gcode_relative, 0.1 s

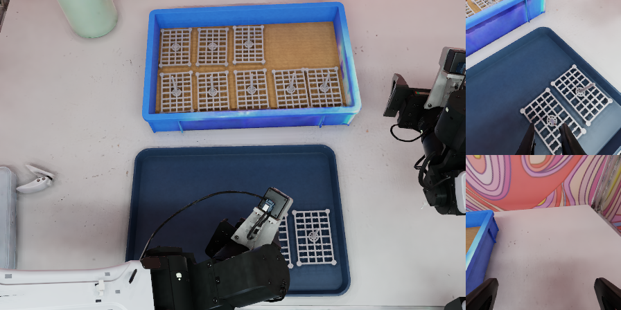R 418 -313 103, 95 -11 -30, -12 -99 -3, 96. L 155 -28 83, 60 -43 -67, -61 -80 -3, 28. Camera -2 1 725, 41 3 -91, 1 -100 -3

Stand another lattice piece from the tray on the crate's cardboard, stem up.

T2 G91 G1 X-2.4 Y-0.3 Z-1.0 A0.0 B0.0 C0.0 S28.5
